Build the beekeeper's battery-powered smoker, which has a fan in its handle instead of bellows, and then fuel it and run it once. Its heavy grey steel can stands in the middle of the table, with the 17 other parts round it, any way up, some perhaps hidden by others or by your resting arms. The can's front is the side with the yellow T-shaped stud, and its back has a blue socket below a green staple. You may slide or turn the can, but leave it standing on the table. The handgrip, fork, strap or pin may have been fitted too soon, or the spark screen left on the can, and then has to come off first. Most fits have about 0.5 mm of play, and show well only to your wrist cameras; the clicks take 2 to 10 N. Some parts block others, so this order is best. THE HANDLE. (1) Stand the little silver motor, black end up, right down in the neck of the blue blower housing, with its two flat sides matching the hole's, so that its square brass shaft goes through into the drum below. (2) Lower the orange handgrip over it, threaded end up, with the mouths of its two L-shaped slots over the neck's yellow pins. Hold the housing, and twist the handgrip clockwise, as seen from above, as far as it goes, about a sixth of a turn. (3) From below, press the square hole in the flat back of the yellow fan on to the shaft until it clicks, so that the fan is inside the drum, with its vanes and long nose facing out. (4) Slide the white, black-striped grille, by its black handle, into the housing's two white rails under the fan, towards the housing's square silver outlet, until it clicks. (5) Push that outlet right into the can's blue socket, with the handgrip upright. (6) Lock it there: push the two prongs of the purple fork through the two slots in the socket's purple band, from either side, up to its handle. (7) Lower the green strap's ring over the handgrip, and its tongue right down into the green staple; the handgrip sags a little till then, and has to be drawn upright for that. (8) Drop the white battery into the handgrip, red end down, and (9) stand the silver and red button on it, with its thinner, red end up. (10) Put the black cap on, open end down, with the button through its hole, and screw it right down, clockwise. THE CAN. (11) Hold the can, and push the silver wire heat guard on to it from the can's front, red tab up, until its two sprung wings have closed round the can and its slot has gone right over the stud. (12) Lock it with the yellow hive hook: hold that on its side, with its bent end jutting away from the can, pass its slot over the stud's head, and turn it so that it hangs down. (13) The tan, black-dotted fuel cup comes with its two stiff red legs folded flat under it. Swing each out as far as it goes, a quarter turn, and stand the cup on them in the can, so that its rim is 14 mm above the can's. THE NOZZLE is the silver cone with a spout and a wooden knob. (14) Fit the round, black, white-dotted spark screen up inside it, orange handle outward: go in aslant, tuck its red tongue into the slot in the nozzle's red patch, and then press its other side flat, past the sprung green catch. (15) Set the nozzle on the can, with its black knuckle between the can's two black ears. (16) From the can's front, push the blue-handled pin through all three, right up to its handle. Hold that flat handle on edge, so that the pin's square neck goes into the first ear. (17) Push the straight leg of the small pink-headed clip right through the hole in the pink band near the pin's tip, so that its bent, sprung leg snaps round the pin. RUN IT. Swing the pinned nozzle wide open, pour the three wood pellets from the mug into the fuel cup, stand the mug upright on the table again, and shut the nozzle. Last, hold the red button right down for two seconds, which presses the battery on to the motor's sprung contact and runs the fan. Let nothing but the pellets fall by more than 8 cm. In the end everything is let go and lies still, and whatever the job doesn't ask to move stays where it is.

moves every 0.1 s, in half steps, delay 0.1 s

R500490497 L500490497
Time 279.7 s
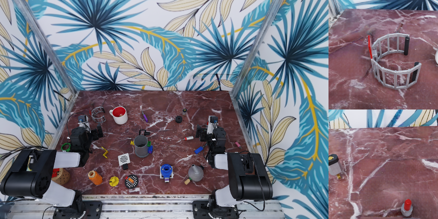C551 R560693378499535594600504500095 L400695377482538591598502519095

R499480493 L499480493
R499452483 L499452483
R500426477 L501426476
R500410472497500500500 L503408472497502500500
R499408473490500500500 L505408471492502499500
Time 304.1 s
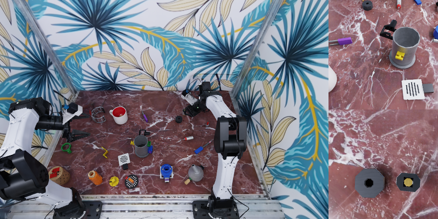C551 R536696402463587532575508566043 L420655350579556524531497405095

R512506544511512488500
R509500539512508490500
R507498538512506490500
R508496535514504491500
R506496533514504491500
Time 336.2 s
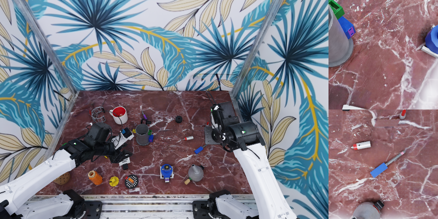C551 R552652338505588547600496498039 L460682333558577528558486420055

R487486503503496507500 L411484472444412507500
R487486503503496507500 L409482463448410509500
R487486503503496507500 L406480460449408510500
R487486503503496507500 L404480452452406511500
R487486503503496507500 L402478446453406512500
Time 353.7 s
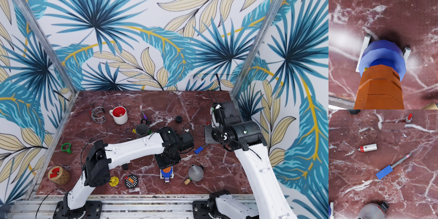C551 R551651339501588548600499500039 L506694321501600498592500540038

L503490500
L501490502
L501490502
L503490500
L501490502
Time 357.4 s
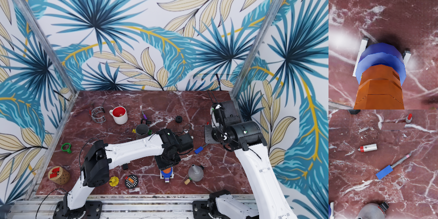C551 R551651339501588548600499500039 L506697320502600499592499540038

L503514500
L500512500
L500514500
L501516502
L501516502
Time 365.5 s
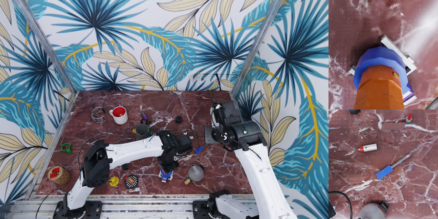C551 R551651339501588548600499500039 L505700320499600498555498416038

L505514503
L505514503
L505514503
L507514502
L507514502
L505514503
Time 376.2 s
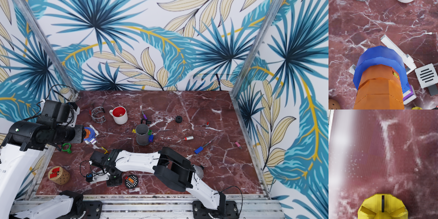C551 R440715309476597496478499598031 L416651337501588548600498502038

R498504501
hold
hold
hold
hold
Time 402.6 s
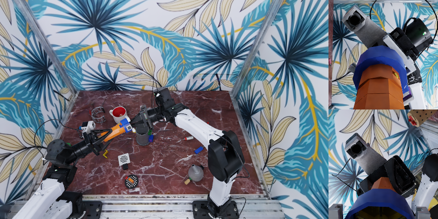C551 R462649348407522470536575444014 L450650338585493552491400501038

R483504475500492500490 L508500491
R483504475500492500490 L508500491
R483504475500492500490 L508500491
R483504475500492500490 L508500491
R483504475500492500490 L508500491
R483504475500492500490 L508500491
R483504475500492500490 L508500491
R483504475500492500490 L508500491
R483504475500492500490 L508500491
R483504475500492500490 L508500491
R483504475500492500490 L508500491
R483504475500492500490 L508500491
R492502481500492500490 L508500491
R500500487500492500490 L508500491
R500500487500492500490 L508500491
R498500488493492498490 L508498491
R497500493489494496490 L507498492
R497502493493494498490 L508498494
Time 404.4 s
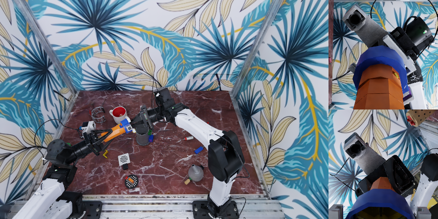C551 R462650348407522469537574444014 L450650338586493551491400501038

R495504494498494501490 L506498495
R497506493504492505490 L505500496
R497508493509492508490 L505500496
R497508490508492507490 L505500496
R498506488504494505490 L505500496
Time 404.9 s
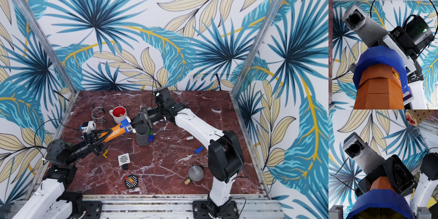C551 R462649347408522469537575445014 L450650338586493551491400501038

R500504487496494501490 L505498496
R499502486489494496490 L505498496
R500500487488494494490 L505498496
R498496488488496494490 L505498496
R497496490496494501490 L503498497
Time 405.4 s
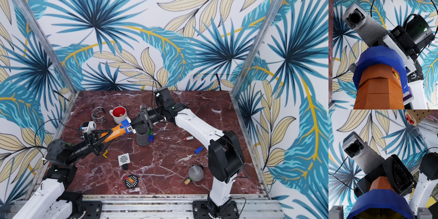C551 R463650347408523469537574444014 L450650338586493550491400502038

R495496494504494505490
R493498495506494508490
R492498496509494508490
R493500495504494505490
R497502493498494501490 L503500497
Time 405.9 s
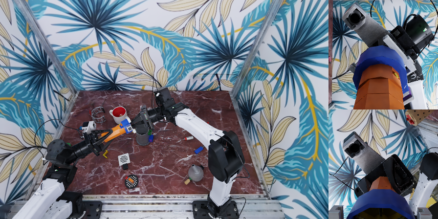C551 R463649347408523469537575445014 L450650338586493551491400501038

R495502491496494501490 L505500496
R495502491497494503490 L503500497
R495502491497494503490 L503500497
R495502491497494503490 L503500497
R497502493497494503490 L503500497
R495502491497494503490 L503500497
R495502491497494503490 L503500497
R495502491497494503490 L503500497
R495502491498494501490 L503500497
R495502491498494501490 L505500496
R495502491497494503490 L505500496
R495502491498494501490 L503500497
R495504491498494501490 L503500497
R499502496498496501514 L505500496
R501502502498496501510 L503500497
R503502507498498501507 L503500497
R509502518
R512502521500502500500
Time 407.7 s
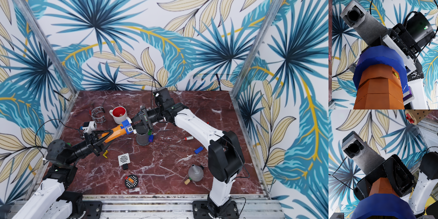C551 R462649346408522468537575445024 L451649337587492549491400501038

R512500521
R512502521
R512502521
R512502521
R512502521
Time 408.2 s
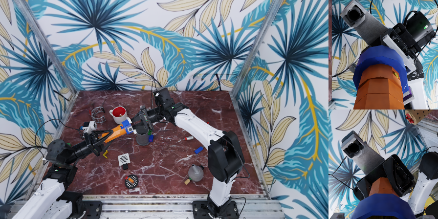C551 R462649346408523468537575445023 L451649337587492549491400501038

R512502521
R508502517
R507504512 L497502503
R505504509 L497502503
R505502506
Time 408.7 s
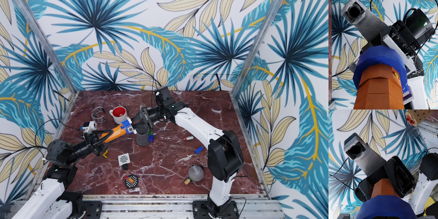C551 R463649348408523469537575445023 L451649337587492549491400501038

R505502506
R504502505
R504502505
R504502505
R504502505
R504502505
R502502506
R502502506
R501502504
hold
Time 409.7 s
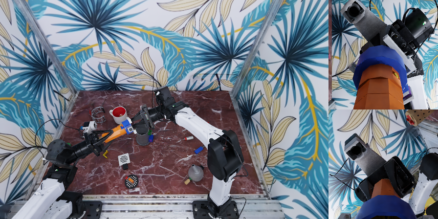C551 R463649348408522468537575445023 L451649337587492549491400501038

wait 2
R505498503
R511498504
R523496507
R533492506
R542488504
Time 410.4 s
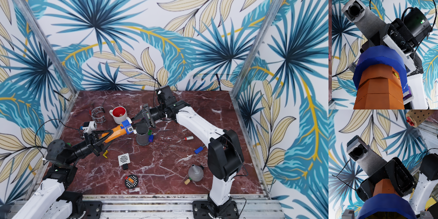C551 R465649350407523469537575445023 L451649337587492549491400501038

R541488500
R539490494
R524496488
R521498488
R518498488
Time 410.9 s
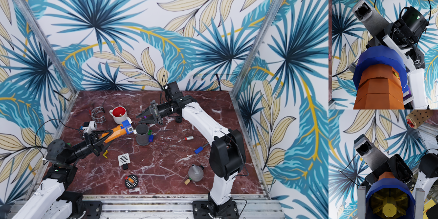C551 R472647353407523471536576445023 L451649337587492549491400501038

R519496492
R521496494
R515500493
R514500491
R514500491
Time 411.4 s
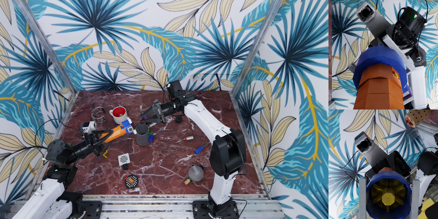C551 R476646353407523470536576446023 L451649337587492549491400501038

R511500491
R507500489
R501502489
R501500489
R500500490
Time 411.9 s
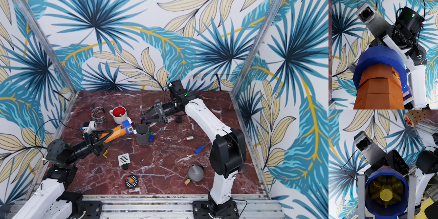C551 R477646353407523470536576446023 L451649337587492549491400501038

R500500490
R500500490
R501500492
R500500490
R500500490
R501500492
R501500492
R499500493
R499500493
R501500489496494498500
R503498487496490498500
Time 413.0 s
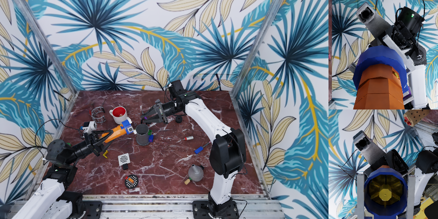C551 R477646353408523470537576446023 L451649337587492549491400501038

R503500487496492498500
R505504483494494499500
R505506481493496498500
R503504485494498499500
R503502487494498499500
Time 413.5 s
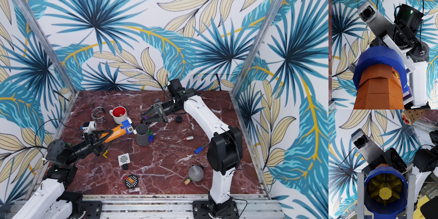C551 R477646353409524467539576448023 L451649337587492549491400501038

R503502487494498499500
R503502487494498499500
R501502489494498499500
R501502489
R501502489
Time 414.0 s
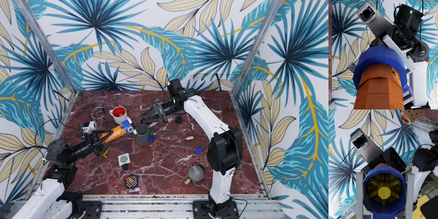C551 R477646353409524467539576448023 L451649337587492549491400501038

R501502489
R501502489
R501502489
R501502489
R502500490
R501500492
R501500494
R501500494
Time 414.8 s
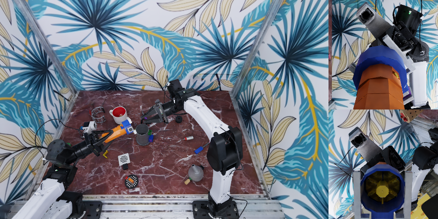C551 R478646352409524466539575446023 L451649337587492549491400501038

R499500496
R499500496
R499500496
hold
R499500496
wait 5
R502496499
R502496499
R502496499
R502496499
R500496500
R500494500
R499494498
R500494500
R500494500
R492498496
R484498493
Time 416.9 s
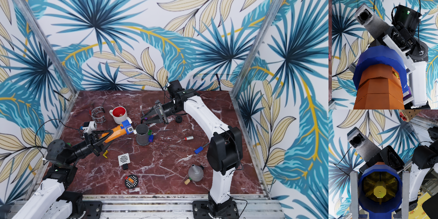C551 R478647352409524466540574446023 L451649337587492549491400501038

R478500492
R473494489
R471490490
R472490491507502502500
R472492494506502501500
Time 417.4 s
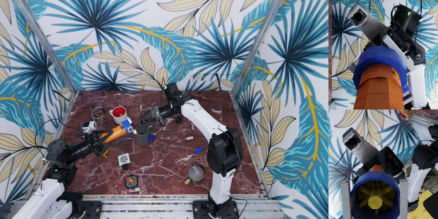C551 R474649350409522464540573444023 L451649337587492549491400501038

R472494497507504499500
R472494500507504499500
R476496499507506499500
R478496502509506498500
R480494501509506498500
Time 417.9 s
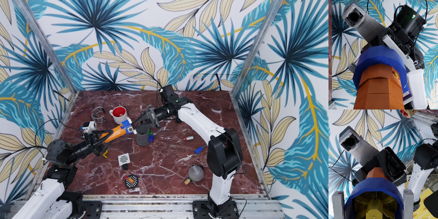C551 R469650348409521463540573444023 L451649337587492549491400501038

R478492502509506498500
R480494501509506498500
R484494503507506497500
R491492505509506498500
R495492507507506499500
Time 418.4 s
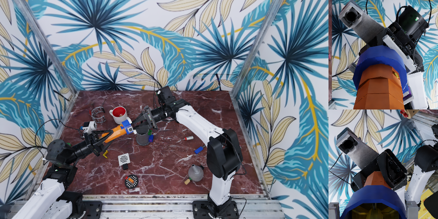C551 R466650347409522463540573444023 L451649337587492549491400501038

R495492507507504499500
R495492504507504499500
R495490504509504498500
R495492504509504498500
R495492504507504499500
R495492504507504499500
R495492504507504499500
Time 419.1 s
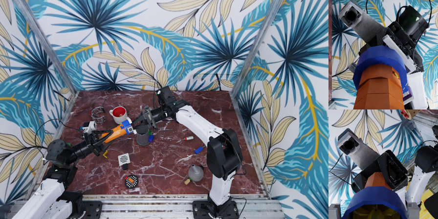C551 R466650347409522464540573444023 L451649337587492549491400501038

R497492503506504498500
R497492503506504498500
R497492503506504498500
R496492501506504498500
R494492499506502498500
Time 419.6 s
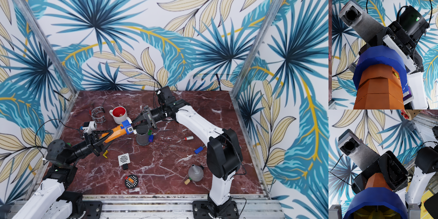C551 R466650347409522464540573444023 L451649337587492549491400501038

R496492498506502498500
R496490498507502499500
R496490498507502499500
R496490498507502499500
R494492499507502499500
R496492498507502499500
R497492500
R497492500
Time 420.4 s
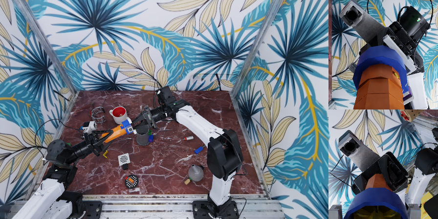C551 R466650347409523465540573445023 L451649337587492549491400501038

R496492498
R496492498
R497494500
R497494500
R496494498
R496492498
R497494500
R496494498
R496492498
R496492498
R496492498
R496492498
R496492498
R496492498
R500494503
R503496507
R503496507
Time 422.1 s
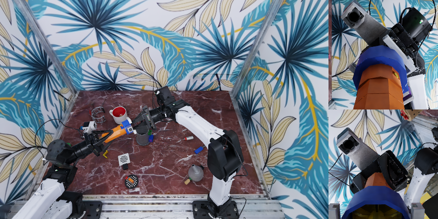C551 R465650346409523465540574446023 L451649337587492549491400501038

R503498507
R503498507
R502498509
R503498507
R503498507
R503498507
R497500505
R491502505
R493502503
R494504502
R498504504
R500506503
R500506503
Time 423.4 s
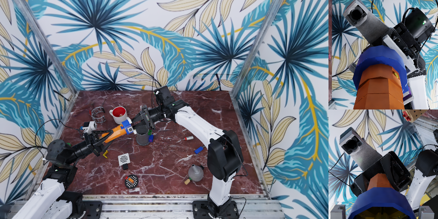C551 R464649346409523466539576448023 L451649337587492549491400501038

R500506503
R500506503
R501506502
R501506502
R501506502
R501506502
R501506502
R501506502
R501506502
R501504502497500500477
R501504502497500500477
R501504502497500500487
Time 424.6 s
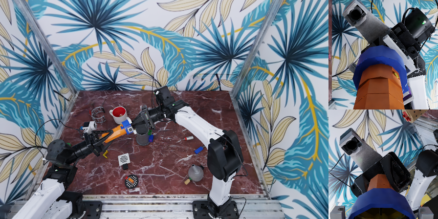C551 R464649346409523466539575447014 L451649337587492549491400501038

R501504502497500500487
R501504502499500498487
R501504502
R501504502
R501504502
R501504502
R500504503
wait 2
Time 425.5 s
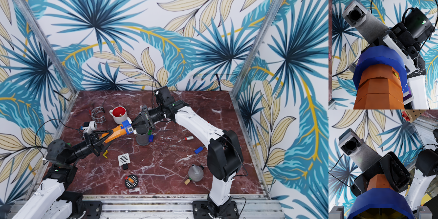C551 R464649346409524466540574446014 L451649337587493549491400501038

hold
hold
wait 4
R494502499
R489502496
R485502494
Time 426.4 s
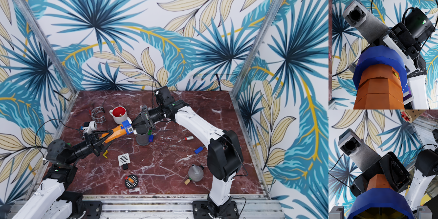C551 R464649346409524466540574446014 L451650337587493549491400501038

R481502492
R478504489
R475504485
R475504482
R479506481 L503500497
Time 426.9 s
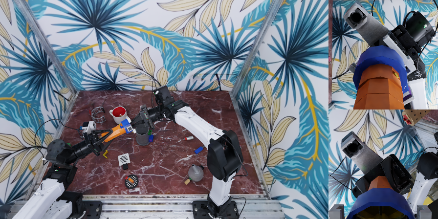C551 R463649347409525468539574446014 L450649338586492551491400501038

R481506479 L505500496
R480506478 L505500496
R481506477 L506500495
R482508478 L505500496
R481508477 L506500495
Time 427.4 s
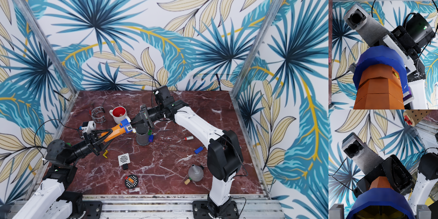C551 R463649348408525468539574445014 L450649338586492551491400501038

R481506477 L506500495
R481506477 L506500495
R481506477 L506502495
R481508477 L506500495
R481508477 L506500495
R484506477 L505500493
